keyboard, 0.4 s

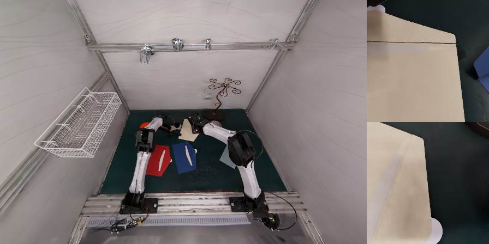R 122 737 547, 16 77 61, 97 -23 3, 60. L -32 787 523, 86 49 -16, -20 2 -98, 0. Camera 801, 0 77 64, 100 0 0

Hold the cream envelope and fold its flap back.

R> r1
